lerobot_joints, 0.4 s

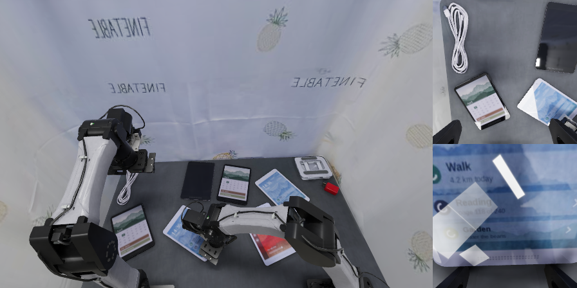R joints 69 124 90 -55 1 13, 147 70 13, 1 0 -100, 83 -56 1, 80. L joints 2 94 103 -85 1 2, 329 322 249, 23 1 -97, 1 -100 0, 92. Camera -76 54 812, 67 0 -74, -3 -100 -3
{"right_j1.pos": 68.9, "right_j2.pos": 124.3, "right_j3.pos": 90.4, "right_j4.pos": -55.0, "right_j5.pos": 1.4, "right_j6.pos": 12.5, "right_grip.pos": 87, "left_j1.pos": 2.4, "left_j2.pos": 93.7, "left_j3.pos": 102.5, "left_j4.pos": -84.9, "left_j5.pos": 1.1, "left_j6.pos": 1.9, "left_grip.pos": 100}

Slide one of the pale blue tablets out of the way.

{"right_j1.pos": 69.2, "right_j2.pos": 130.3, "right_j3.pos": 100.0, "right_j4.pos": -59.8, "right_j5.pos": 0.9, "right_j6.pos": 18.0, "right_grip.pos": 87, "left_j1.pos": 2.4, "left_j2.pos": 93.7, "left_j3.pos": 102.5, "left_j4.pos": -84.9, "left_j5.pos": 1.1, "left_j6.pos": 1.9, "left_grip.pos": 100}
